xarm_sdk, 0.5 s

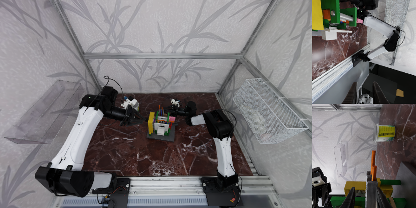R 450 -17 126, 16 99 1, 1 0 -100, 32. L 236 127 330, -1 -87 -49, -1 -49 87, 23. Camera -51 61 800, 64 -1 -77, -1 -100 0
right.set_servo_cartesian([450.3, -16.7, 126.0, -89.7, -0.8, -8.9])
right.set_gripper_position(294)
left.set_servo_cartesian([236.4, 127.4, 330.4, 119.3, -0.2, -0.5])
left.set_gripper_position(210)

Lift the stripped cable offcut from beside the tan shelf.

right.set_servo_cartesian([452.1, -17.7, 117.0, -90.1, 0.0, -9.4])
right.set_gripper_position(288)
left.set_gripper_position(203)
